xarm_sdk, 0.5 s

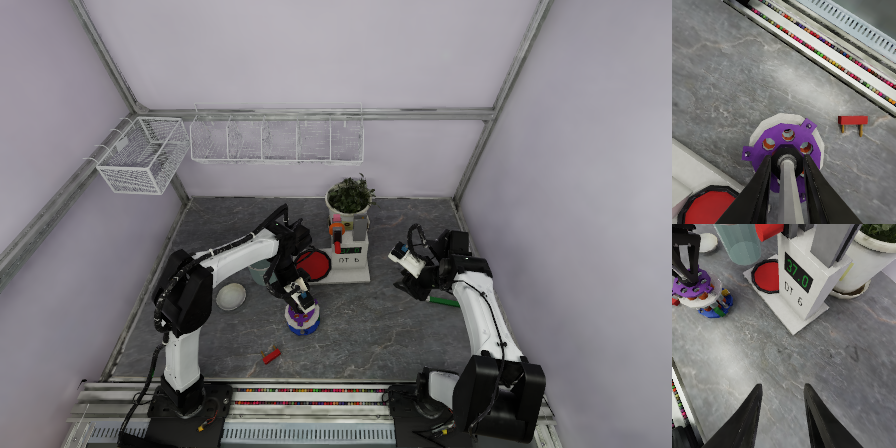R 270 -248 171, 38 53 -76, 82 -58 1, 44. L 224 36 106, -40 -28 -87, -57 82 0, 31. Camera -132 -64 886, 64 0 -77, 0 -100 0
right.set_servo_cartesian([269.6, -247.7, 171.4, 179.2, -40.8, 55.2])
right.set_gripper_position(405)
left.set_servo_cartesian([224.1, 35.7, 106.4, 180.0, -29.4, -145.2])
left.set_gripper_position(288)

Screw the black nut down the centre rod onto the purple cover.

right.set_servo_cartesian([269.6, -247.6, 171.5, 179.2, -40.8, 55.2])
right.set_gripper_position(395)
left.set_servo_cartesian([222.6, 34.3, 106.3, 180.0, -30.0, -145.5])
left.set_gripper_position(511)
